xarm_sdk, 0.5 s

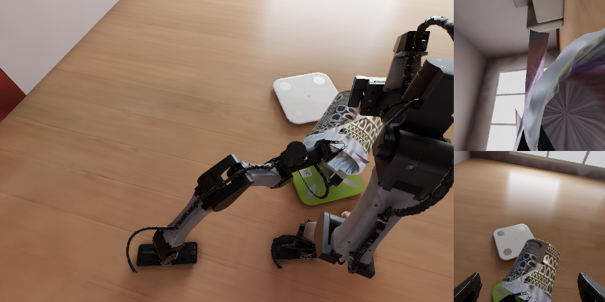R 210 -306 558, 91 -29 -29, -26 -96 14, 93. L 269 -364 234, 23 -95 20, 25 -14 -96, 8. Camera -169 23 917, 54 -1 -84, -4 -100 -2
right.set_servo_cartesian([210.0, -306.3, 557.9, 155.0, -71.2, 8.7])
right.set_gripper_position(850)
left.set_servo_cartesian([268.7, -364.4, 233.5, -77.9, 11.8, -163.8])
left.set_gripper_position(69)

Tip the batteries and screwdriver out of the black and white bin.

right.set_servo_cartesian([210.0, -306.3, 557.9, 155.2, -71.1, 8.6])
left.set_servo_cartesian([270.5, -359.1, 255.1, -70.8, 15.0, -158.6])
left.set_gripper_position(0)
